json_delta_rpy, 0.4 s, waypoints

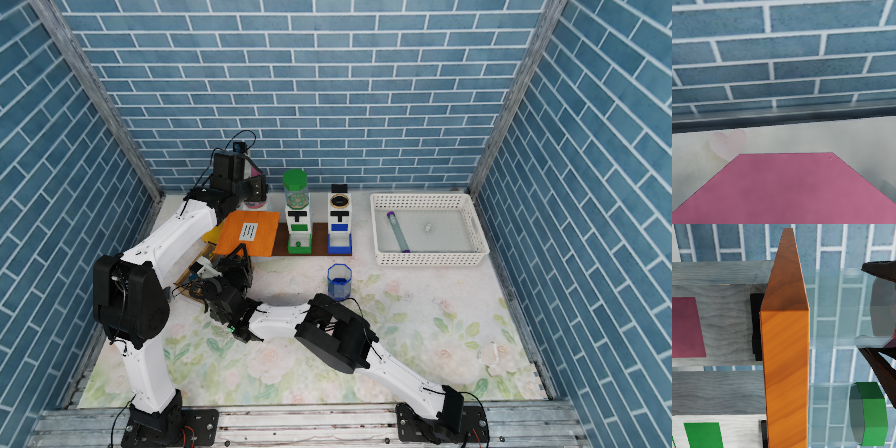R 386 175 158, 100 -8 1, -1 0 100, 6. L 556 168 234, 84 -5 -54, -6 -100 0, 65. Camera -120 -62 867, 64 -1 -77, -1 -100 0

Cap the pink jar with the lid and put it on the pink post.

{"right": {"position": {"x": -36.7, "y": -0.3, "z": 29.5}, "rotation": {"roll": -1.4, "pitch": 0.7, "yaw": -0.4}, "grip": 0.00}, "left": {"position": {"x": 1.3, "y": -0.2, "z": 3.1}, "rotation": {"roll": -0.3, "pitch": -0.8, "yaw": -0.1}, "grip": 0.45}}
